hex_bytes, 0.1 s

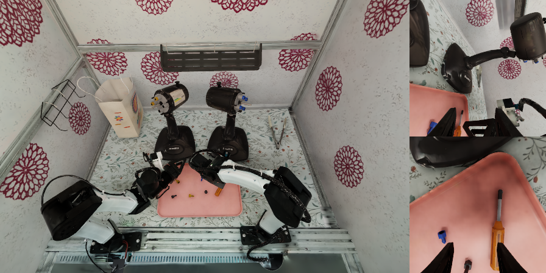R 30 818 396, 9 91 41, 87 13 -47, 49. L -122 745 431, 62 11 78, 34 -93 -14, 45. Camera 894, -2 79 61, 100 3 0

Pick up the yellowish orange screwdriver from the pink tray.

8008008008008008007D68077FE801800800800827
